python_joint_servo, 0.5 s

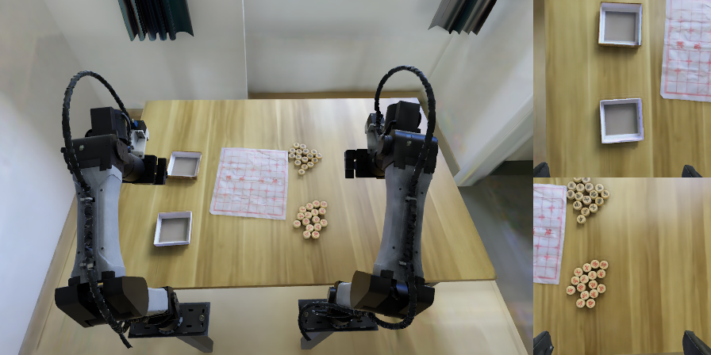R joints -14 78 99 -83 -5 -11, 281 -284 321, 48 -3 -88, -3 -100 2, 93. L joints 9 78 94 -80 5 11, 289 262 296, 44 -2 -90, -4 -100 1, 89. Camera -157 -13 932, 56 -3 -83, -3 -100 2
right.servo_j([-0.238, 1.354, 1.727, -1.445, -0.086, -0.196])
right.gripper.move(0.093)
left.servo_j([0.161, 1.367, 1.637, -1.396, 0.092, 0.184])
left.gripper.move(0.089)

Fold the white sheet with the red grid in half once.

left.servo_j([-0.073, 1.604, 1.425, -0.951, -0.011, -0.020])
left.gripper.move(0.063)
